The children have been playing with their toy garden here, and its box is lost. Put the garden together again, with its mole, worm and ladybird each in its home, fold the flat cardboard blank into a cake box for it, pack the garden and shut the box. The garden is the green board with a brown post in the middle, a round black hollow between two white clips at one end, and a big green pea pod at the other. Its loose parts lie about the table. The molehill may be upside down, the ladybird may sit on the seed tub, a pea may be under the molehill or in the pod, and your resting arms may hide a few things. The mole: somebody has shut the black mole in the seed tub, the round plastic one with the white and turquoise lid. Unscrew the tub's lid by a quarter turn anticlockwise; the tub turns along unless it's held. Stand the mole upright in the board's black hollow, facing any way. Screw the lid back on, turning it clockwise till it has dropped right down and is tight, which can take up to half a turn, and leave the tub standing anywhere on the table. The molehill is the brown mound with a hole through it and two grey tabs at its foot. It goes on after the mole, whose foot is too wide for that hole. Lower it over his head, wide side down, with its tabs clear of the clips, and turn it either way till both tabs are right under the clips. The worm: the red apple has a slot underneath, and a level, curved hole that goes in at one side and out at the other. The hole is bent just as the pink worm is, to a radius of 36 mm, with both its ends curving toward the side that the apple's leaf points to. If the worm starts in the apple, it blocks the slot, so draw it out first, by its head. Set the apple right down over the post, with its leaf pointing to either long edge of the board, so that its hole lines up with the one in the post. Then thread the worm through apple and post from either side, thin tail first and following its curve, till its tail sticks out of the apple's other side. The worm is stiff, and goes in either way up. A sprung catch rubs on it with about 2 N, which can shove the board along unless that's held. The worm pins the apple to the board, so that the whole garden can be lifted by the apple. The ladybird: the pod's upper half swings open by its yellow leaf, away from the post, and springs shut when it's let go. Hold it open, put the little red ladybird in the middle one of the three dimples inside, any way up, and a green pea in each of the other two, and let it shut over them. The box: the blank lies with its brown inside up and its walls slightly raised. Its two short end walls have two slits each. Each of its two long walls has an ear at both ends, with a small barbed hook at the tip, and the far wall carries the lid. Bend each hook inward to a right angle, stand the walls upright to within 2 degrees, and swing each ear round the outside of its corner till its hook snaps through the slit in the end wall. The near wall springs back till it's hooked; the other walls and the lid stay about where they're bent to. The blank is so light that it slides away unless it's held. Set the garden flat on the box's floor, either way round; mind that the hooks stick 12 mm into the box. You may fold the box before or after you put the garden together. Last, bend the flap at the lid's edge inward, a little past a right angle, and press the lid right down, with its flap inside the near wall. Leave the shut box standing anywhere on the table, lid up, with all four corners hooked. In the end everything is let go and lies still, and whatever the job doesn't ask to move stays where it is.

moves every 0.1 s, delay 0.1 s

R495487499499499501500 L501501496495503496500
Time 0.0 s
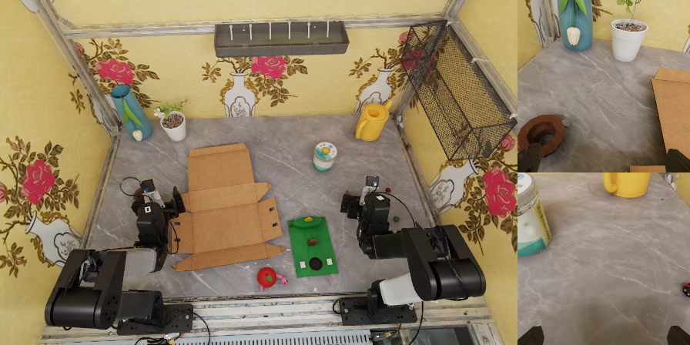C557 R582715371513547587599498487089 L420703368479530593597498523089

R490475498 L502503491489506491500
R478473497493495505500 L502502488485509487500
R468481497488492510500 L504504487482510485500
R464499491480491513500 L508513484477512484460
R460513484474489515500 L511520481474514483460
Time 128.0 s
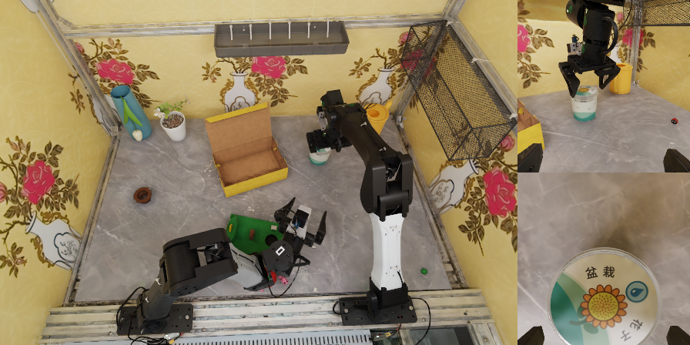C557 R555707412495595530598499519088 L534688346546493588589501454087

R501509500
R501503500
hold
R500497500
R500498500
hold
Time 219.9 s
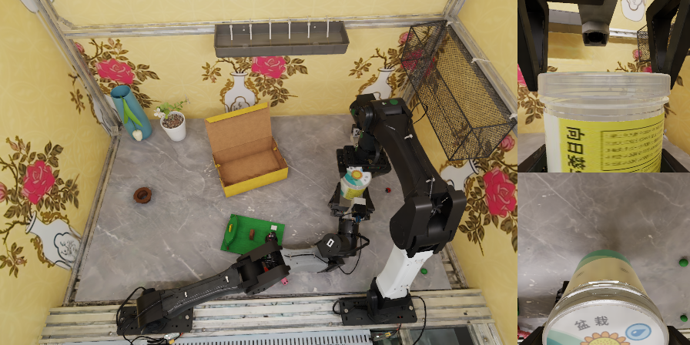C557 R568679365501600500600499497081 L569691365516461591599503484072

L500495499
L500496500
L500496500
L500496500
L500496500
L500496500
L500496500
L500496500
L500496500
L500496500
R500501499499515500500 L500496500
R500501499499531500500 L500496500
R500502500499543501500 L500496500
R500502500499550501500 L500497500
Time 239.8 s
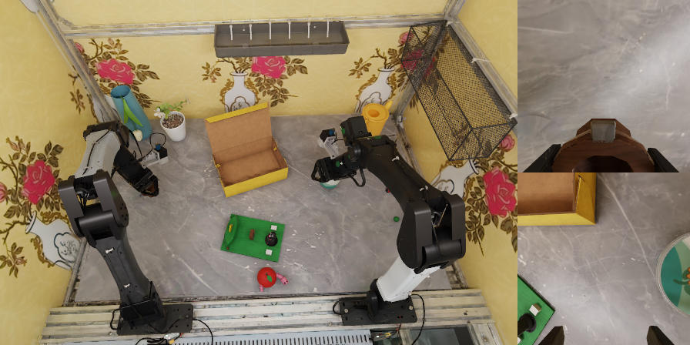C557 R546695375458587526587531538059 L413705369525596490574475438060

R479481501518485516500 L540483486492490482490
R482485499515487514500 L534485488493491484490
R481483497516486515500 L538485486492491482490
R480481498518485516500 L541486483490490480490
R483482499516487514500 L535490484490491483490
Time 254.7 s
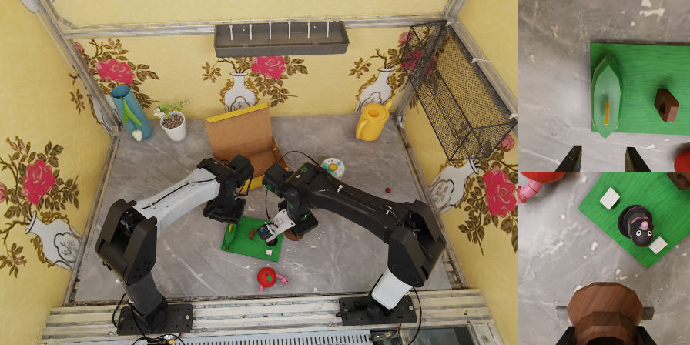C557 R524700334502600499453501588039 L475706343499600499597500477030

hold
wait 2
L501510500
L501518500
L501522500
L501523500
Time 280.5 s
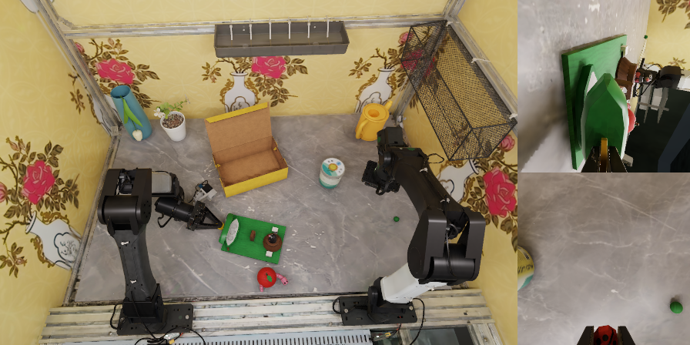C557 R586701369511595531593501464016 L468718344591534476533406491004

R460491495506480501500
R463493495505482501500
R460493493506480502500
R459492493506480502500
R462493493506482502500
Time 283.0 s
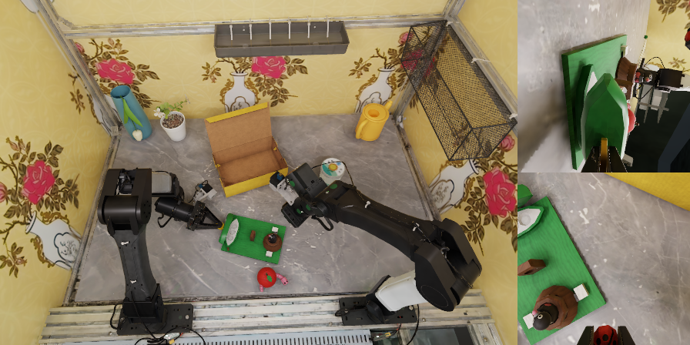C557 R518702349463588529568504573016 L468718344591534476533406491004

R454486495506481505500
R452488493506480505500
R452489492506479505500
R455489493505481505500
R454495493505481506500
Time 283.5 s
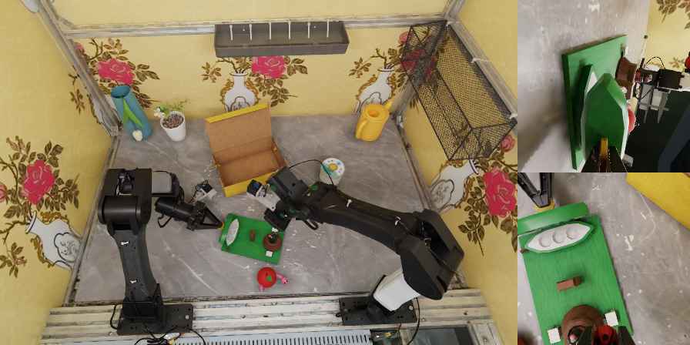C557 R503702345456587522549502587016 L468718344591534476533406491004

R456500493504483506500
R457503492504484505500
R465499495503488505500
R471498497504491506500
R476498500503494506500
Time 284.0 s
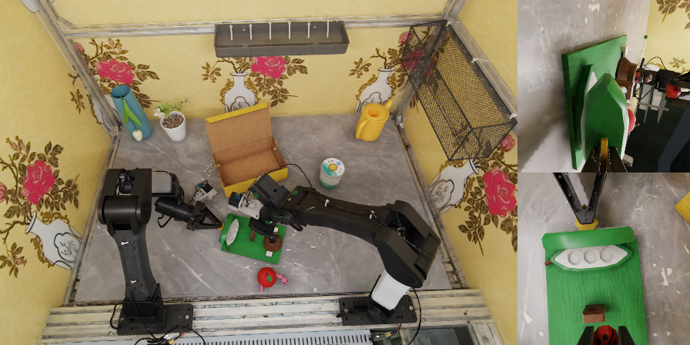C557 R492706342452586515532501595016 L468718344591534476533406491004

R478501499503495505500
R481504497502496504500
R483504497501496504500
R485503497501497504500
R488506496500497503500
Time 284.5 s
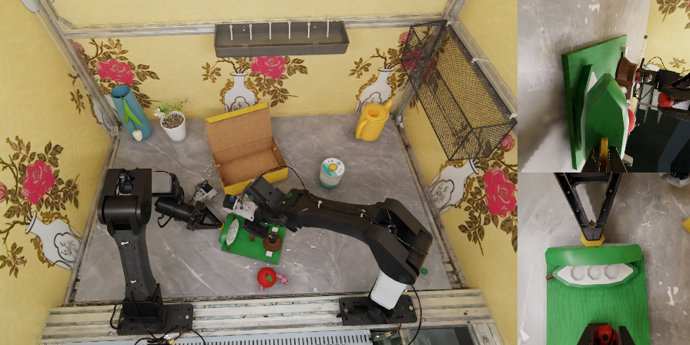C557 R488708342449585516529500596016 L468718344591534476533406491004

R489507495500497502500
R490509494500497502500
R491507494500497502500
R492504495
R492500495
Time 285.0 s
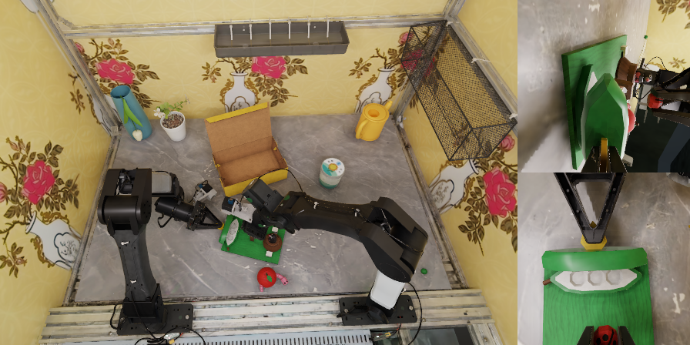C557 R486711342448584516529499596016 L468718344591534476533406491004

R492500495
R493500495
R493500495
R495501495
R496500497
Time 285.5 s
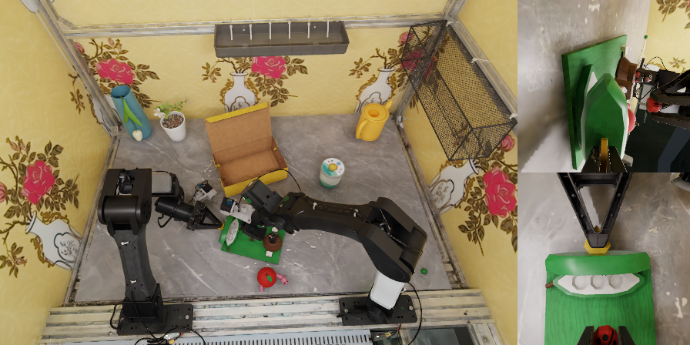C557 R485711341447583515527499596016 L468718344591534476533406491004

R498500499
hold
hold
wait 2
R495506502
R489513503
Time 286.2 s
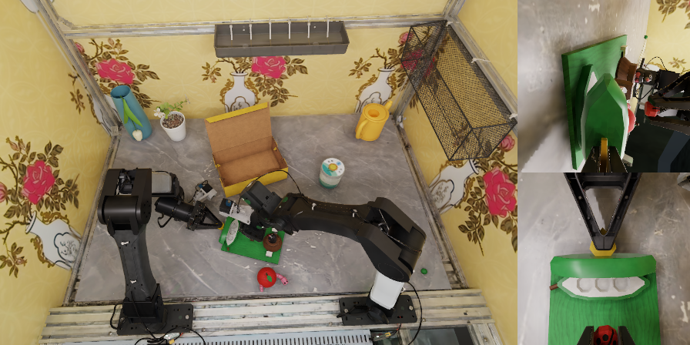C557 R484711341447583515526500596016 L468718344591534476533406491004

R485518504
R484515505
R483507507
R486497509502501503500
R486494509503502503500
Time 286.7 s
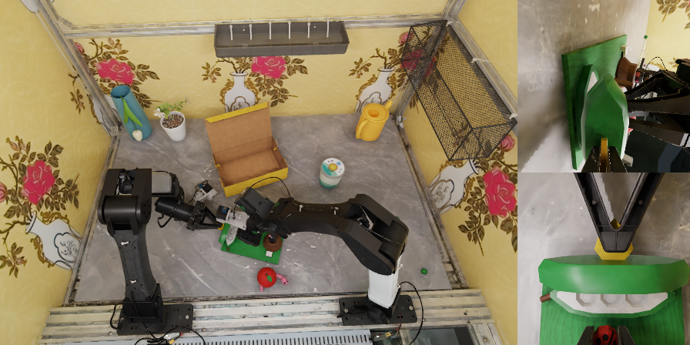C557 R481721340449585512524501597016 L468718344591534476533406491004

R487495509502502503500
R487498508502502503500
R489500508502502502500
R489500507501502502500
R488498507502502502500
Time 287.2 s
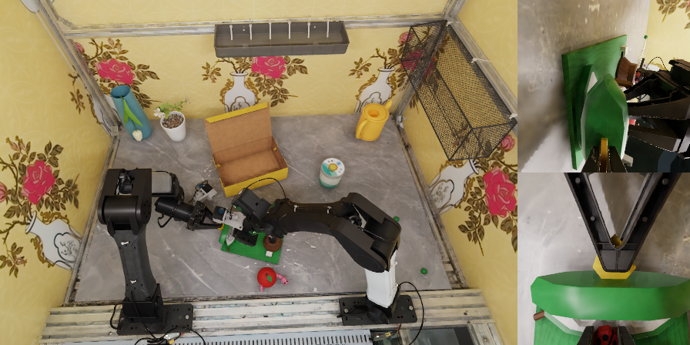C557 R479723341448585512524501597016 L468718344591534476533406491004

R489497507502502502500
R493497506
R496497505
R496497505
R496497505
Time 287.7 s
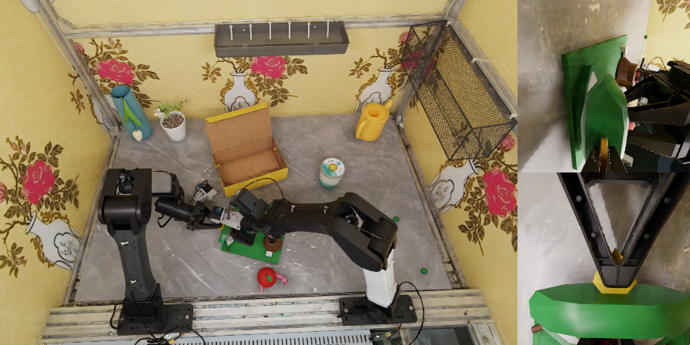C557 R477723341447584512523500597016 L468718344591534476533406491004

R497497505
R498498504
R499497504
R499497503
R499498502
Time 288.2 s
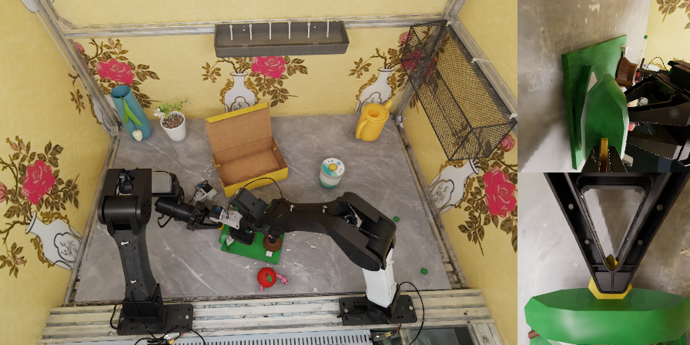C557 R476722342447583514525500597016 L468718344591534476533406491004

hold
hold
hold
R500500499499500500514
R500500499499500500507
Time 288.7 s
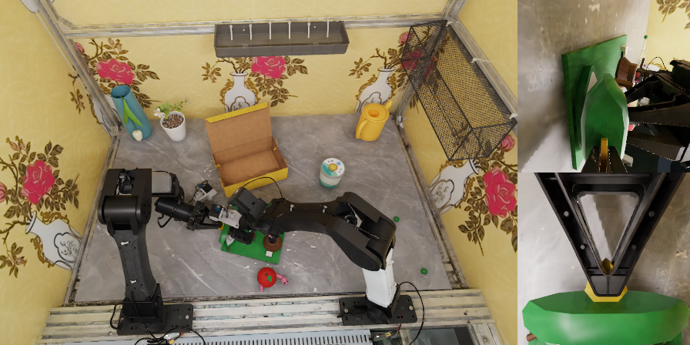C557 R476722343447583514526500597018 L468718344591534476533406491004

hold
hold
hold
hold
hold
R509488497
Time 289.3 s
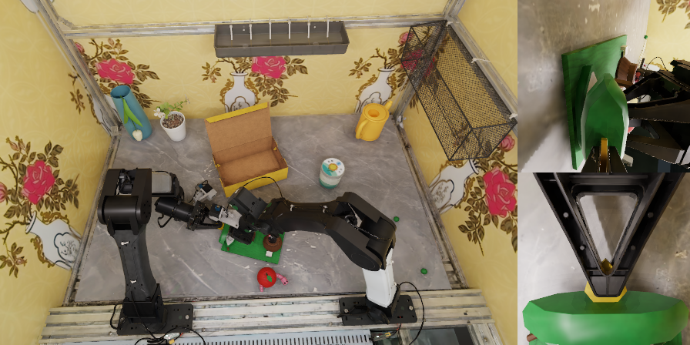C557 R476722343447583514526500597023 L468718344591534476533406491004

R517476495
R528456492
R535438490
R543446493500505501500
R550465496498510499500
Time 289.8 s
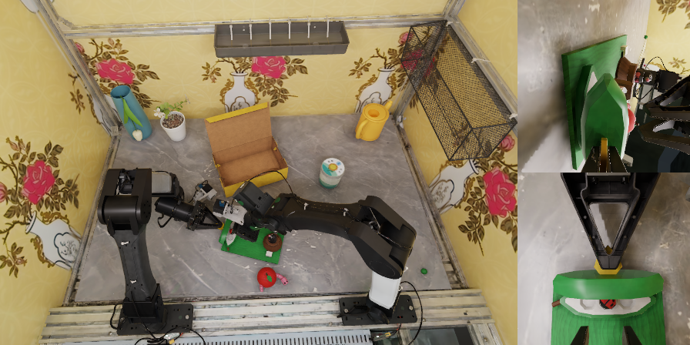C557 R481709341445582515527500596023 L468718344591534476533406491004

R543490495496510496500
R546505496494514495500
R548506499495518496500
R545503501497518497500
R545497504499520498500
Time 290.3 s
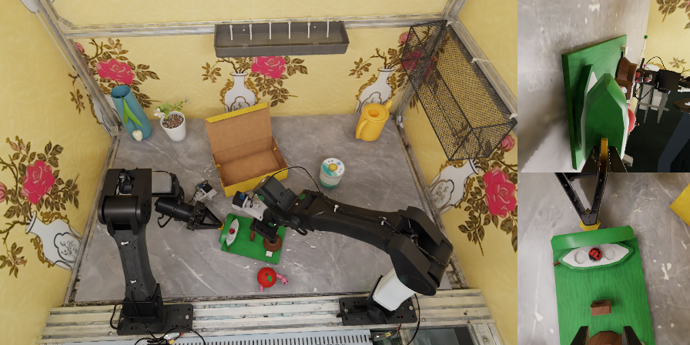C557 R496704340450584519540504592023 L468718344591534476533406491004

R546497505499522499500
R543500504498519498500
R546501504498521498509
R548501504498522498509
R544502502498519498506
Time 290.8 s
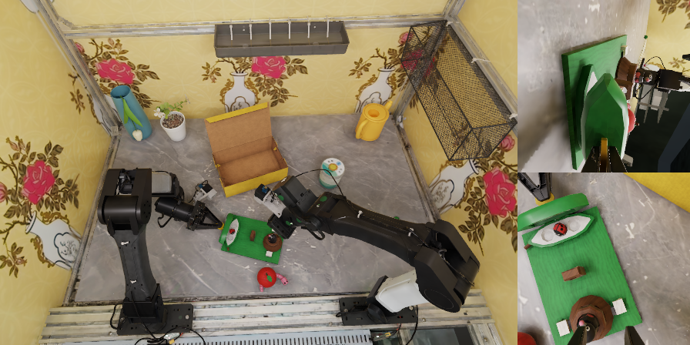C557 R509702341456585527560505580029 L468718344591534476533406491004

R546501502498520498500
R548502502498521497500
R543504500498519497500
R546503500498520497500
R549504500497521497500
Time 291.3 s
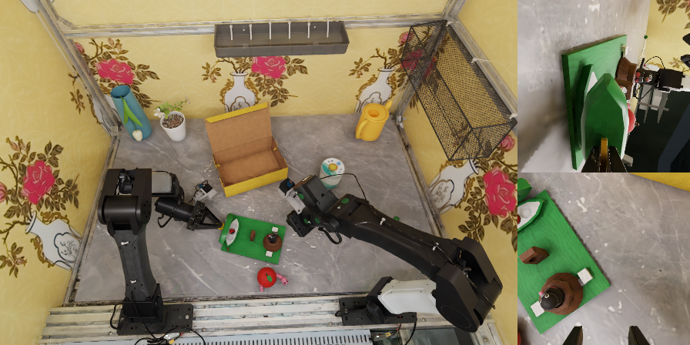C557 R524701343464587534577507564032 L468718344591534476533406491004

R545505500497519497500
R547504499497520497500
R548505498497520497500
R544505497497518497500
R546505497497519496500
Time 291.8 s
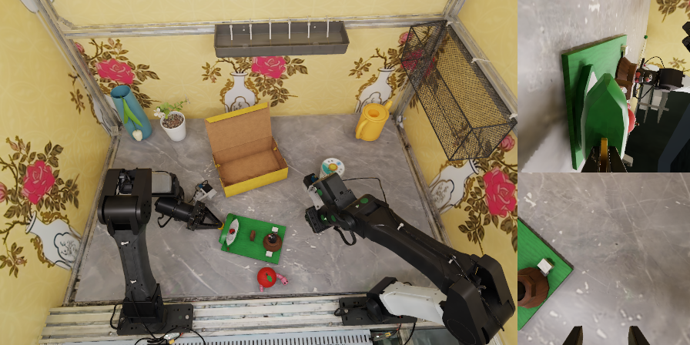C557 R539701345474588539590508543032 L468718344591534476533406491004

R547506496497520496500
R542506495497518496500
R545506495497519496500
R547506495496520497500
R543506495497518497500
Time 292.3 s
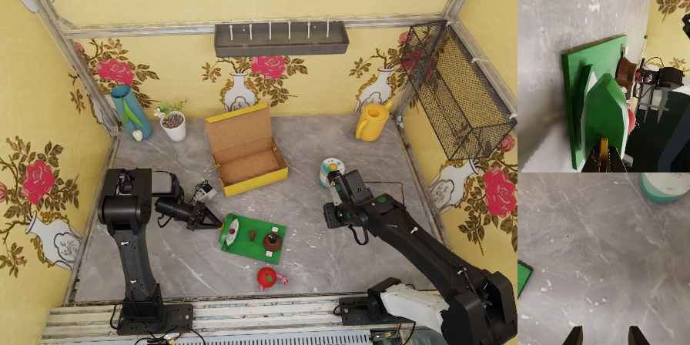C557 R553701346484590540597508521032 L468718344591534476533406491004

R544506494496518497500
R545506493496519497500
R540505494496517497500
R542504494497518497500
R543503495497518497500
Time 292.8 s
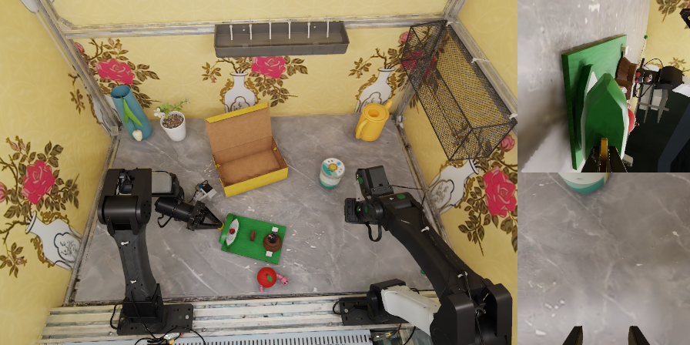C557 R569702347495592539600507496032 L468718344591534476533406491004

R538502496497516497500
R540501496497517497500
R542499498497518496500
R538498499498516497500
R541498499498518496500
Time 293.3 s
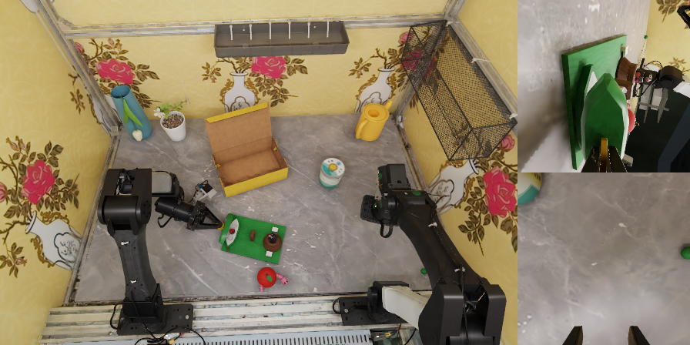C557 R584703347505594534596505473032 L468718344591534476533406491004

R542500498498518496500
R539500498498517496500
R538506499498515496500
R535510500499513497500
R535512500499513497500
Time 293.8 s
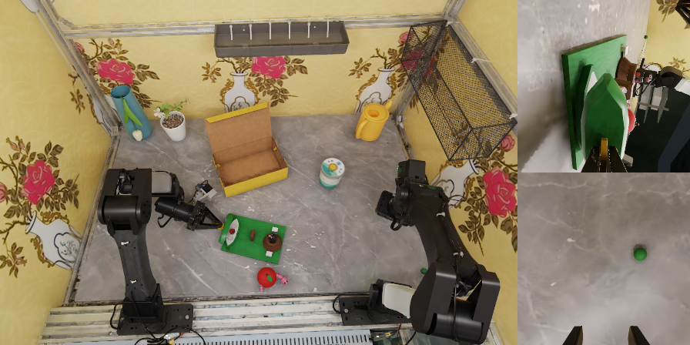C557 R597705347513595528589502454032 L468718344591534476533406491004

R528509501500510496500
R521510501501506496500
R516511500501504496500
R515513498501503497500
R512515495500502497500
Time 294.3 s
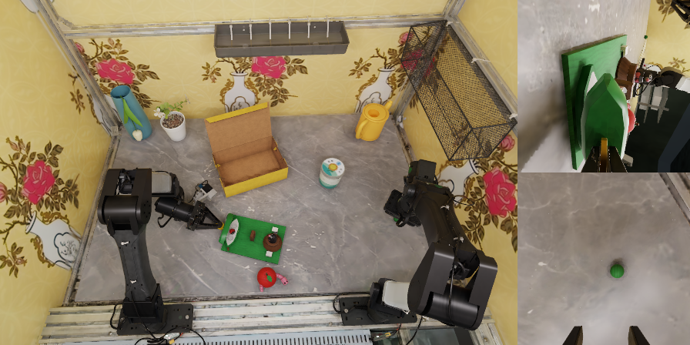C557 R604708349516595527583502445032 L468718344591534476533406491004

R511515494499502497500
R509512495499501497500
R508512495
R508513494
R508513493
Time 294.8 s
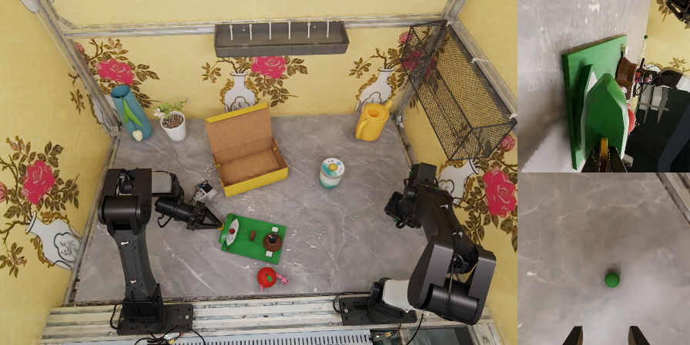C557 R606712349517595527582502443032 L468718344591534476533406491004

R507510493
R506507494
R505505493
R505506493
R504506492
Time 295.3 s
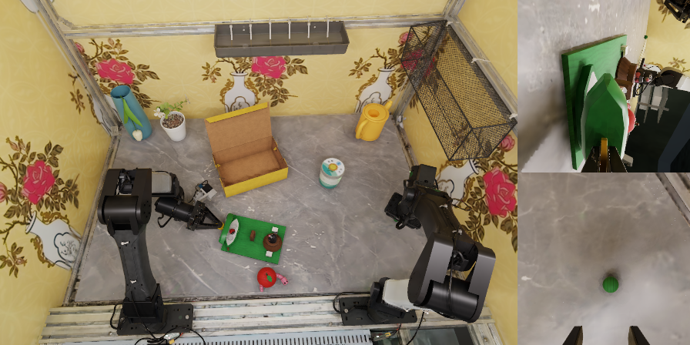C557 R607714350517595527582502443032 L468718344591534476533406491004

R504506492
R504504493
R504501496
R502499498
R501499499
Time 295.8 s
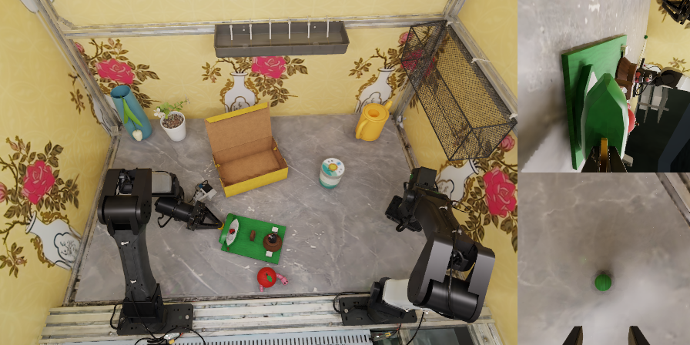C557 R608715348519595525582499443032 L468718344591534476533406491004

hold
hold
hold
hold
hold
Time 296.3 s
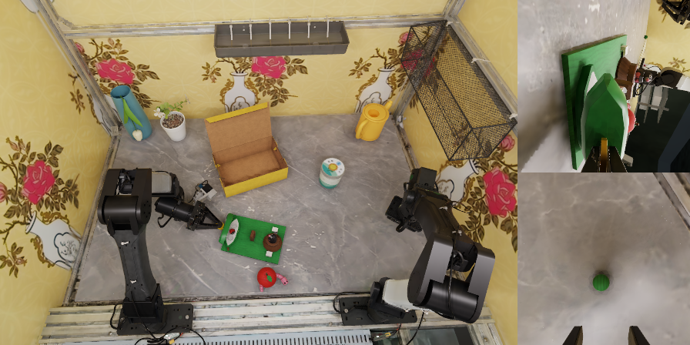C557 R608715348519595525582499443032 L468718344591534476533406491004

hold
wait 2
R502510505
R504518508
R505523509
R504523510
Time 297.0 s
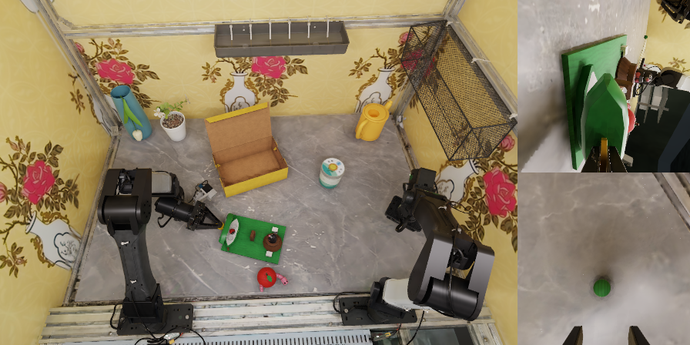C557 R609718349519595526582499443032 L468718344591534476533406491004

R504518510
R504514511
R503513509
R503512507
R502512505
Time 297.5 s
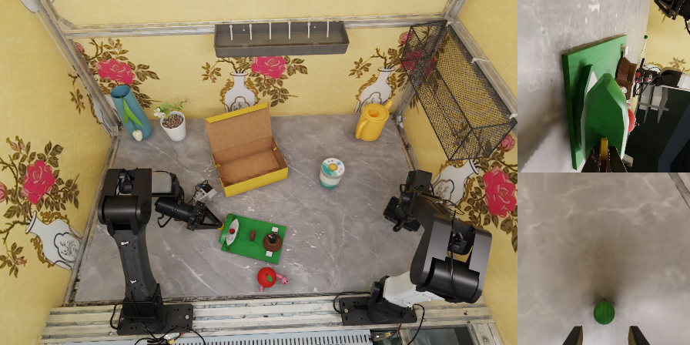C557 R610723351520595526582499443032 L468718344591534476533406491004

R502513505499499501500
R502513504
R501511503
R500507502
R499505502
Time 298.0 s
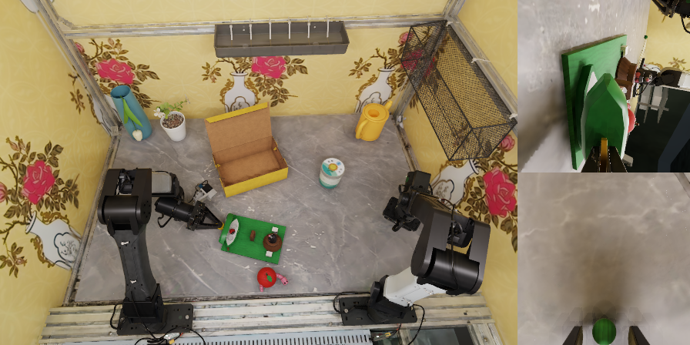C557 R611726353520594526582499443032 L468718344591534476533406491004

R498506500
R498506500
R498506500
R498505500
R498503500
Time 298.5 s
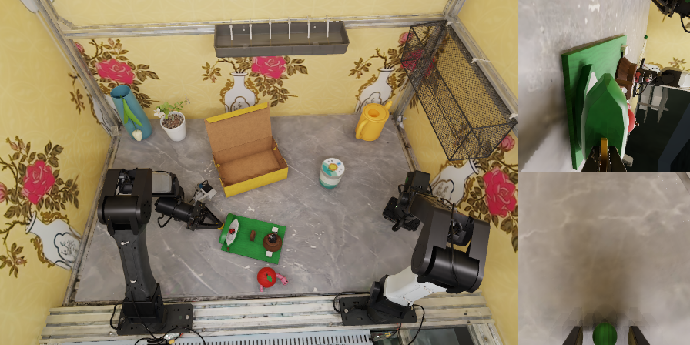C557 R611727353520595526582498443032 L468718344591534476533406491004

hold
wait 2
R499500500501499500495
R500500500500500500495
R500500500500500500492
R500499500500500500492
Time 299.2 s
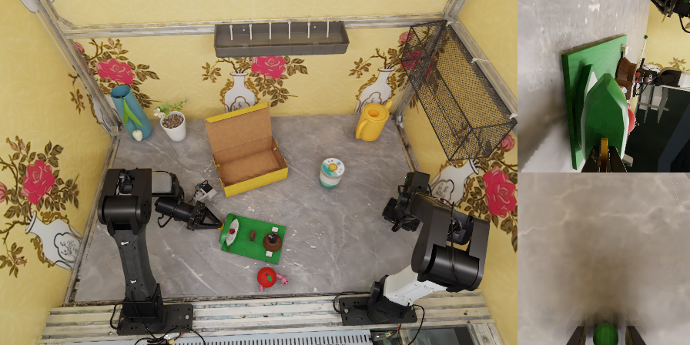C557 R611728353519595526583499444027 L468718344591534476533406491004

R500499500500500500492
R500499500500500500492
R500499500500500500492
R500499500500500500493
R500499500500500500495
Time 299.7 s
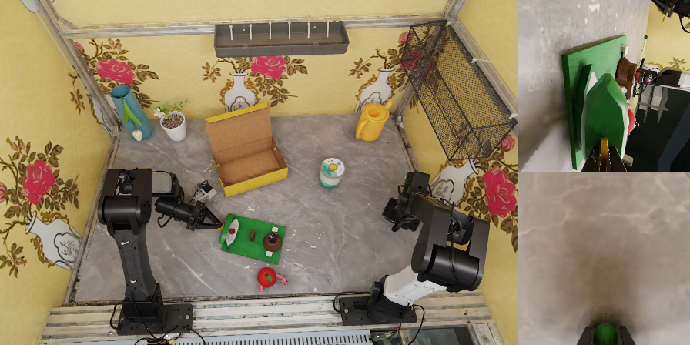C557 R611728353519595526583499444016 L468718344591534476533406491004

R500499500500500500495
R497485496500500500506
R494471492
R489448489
R487432490
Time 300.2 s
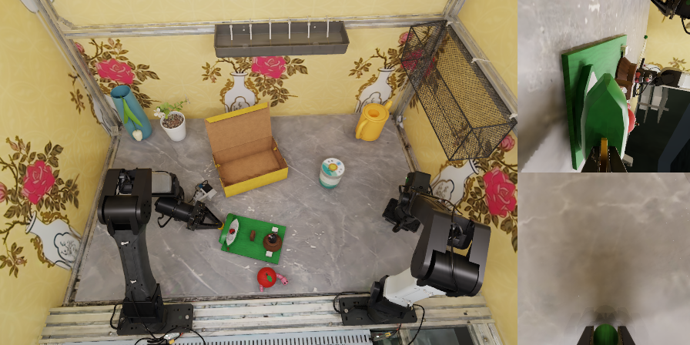C557 R610724351519595525583498444016 L468718344591534476533406491004

R477429493501497500500
R467437491499494501500
R458462488497489502500
R455480487497486502500
R463493488497488502500
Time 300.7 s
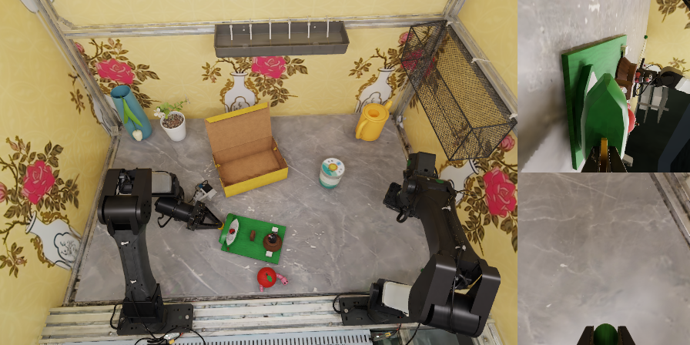C557 R600699351516593533588501453016 L468718344591534476533406491004

R463496492499486502500
R461499495501484502500
R465500496502486502500
R463500496502484502500
R461500498503482501500
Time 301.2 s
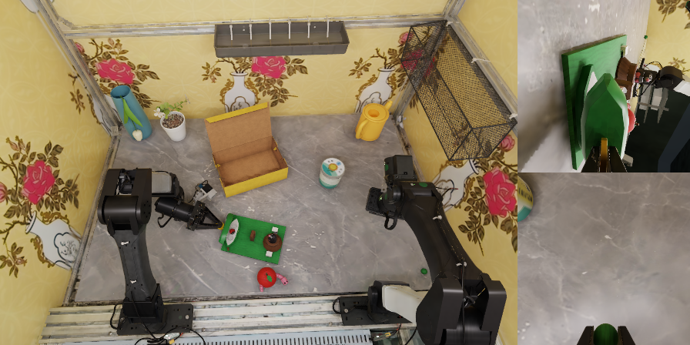C557 R585698349507593535596503472016 L468718344591534476533406491004

R465500498503484501500
R464499499504483501500
R462498501505482501500
R466498502505484501500
R464498503505483501500
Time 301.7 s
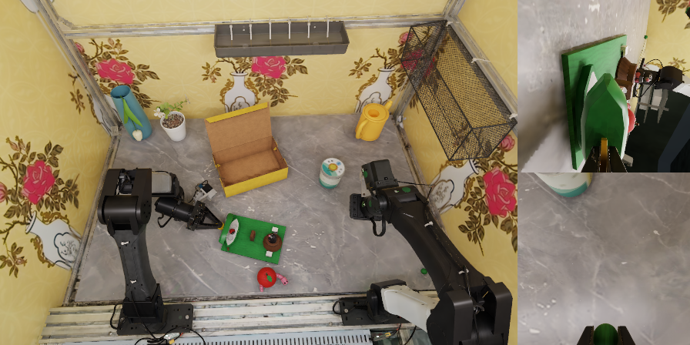C557 R570698348498593537600504496016 L468718344591534476533406491004

R462498503505482502500
R465498503505484501500
R463499503505483502500
R460500503505482502500
R464501503504483501500
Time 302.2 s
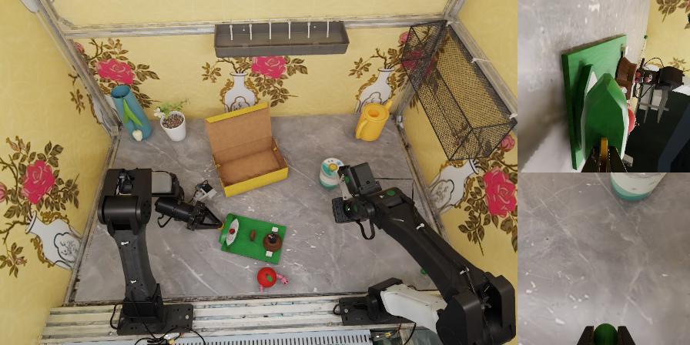C557 R557698347488591539598505519016 L468718344591534476533406491004

R462500503504482502500
R459499504505481502500
R462497504505483502500
R458495505505482503500
R456492507506481504500
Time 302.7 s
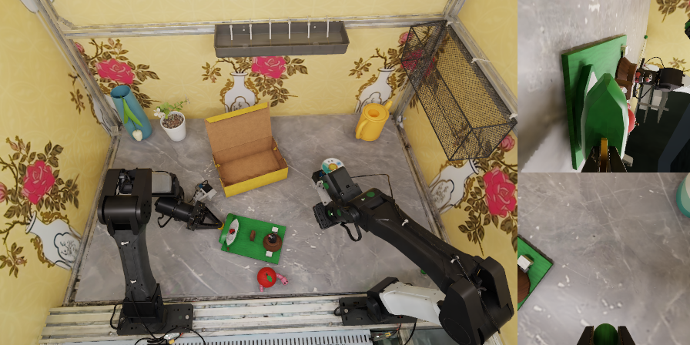C557 R543700346479591536591505541016 L468718344591534476533406491004

R459490508507483504500
R456489508507481505500
R453488508508480505500
R457489508507482504500
R454489507507481505500
